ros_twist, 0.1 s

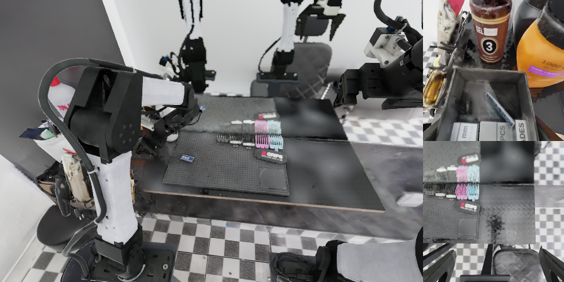R 275 -277 307, 47 -1 -88, -2 -100 0, 92. L 328 283 108, -1 82 -58, 100 1 -1, 82. Camera -79 -4 559, 68 10 -73, 9 -99 -5

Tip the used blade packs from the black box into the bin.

right_twist: {linear: {x: 0.000, y: 0.000, z: 0.000}, angular: {x: 0.00, y: 0.00, z: 0.00}}
right_gripper: {position: 0.092}
left_twist: {linear: {x: -0.011, y: 0.007, z: 0.035}, angular: {x: 0.00, y: 0.01, z: -0.07}}
left_gripper: {position: 0.068}
